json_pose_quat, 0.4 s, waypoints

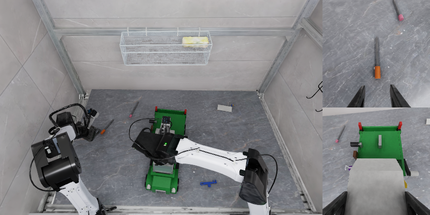R 283 56 198, 71 -6 -70, -12 -99 -3, 83. L 416 406 72, 59 -31 -74, -47 -88 -1, 39. Camera -111 65 899, 63 0 -78, 0 -100 0
{"right": {"position": [0.283, 0.056, 0.198], "rotation": [0.008, 0.920, -0.062, 0.387], "gripper": 0.083}, "left": {"position": [0.416, 0.406, 0.072], "rotation": [0.083, 0.906, -0.227, 0.348], "gripper": 0.039}}

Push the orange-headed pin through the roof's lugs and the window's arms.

{"right": {"position": [0.278, 0.050, 0.202], "rotation": [0.027, 0.914, -0.060, 0.399], "gripper": 0.043}, "left": {"position": [0.416, 0.406, 0.073], "rotation": [0.083, 0.906, -0.228, 0.348]}}
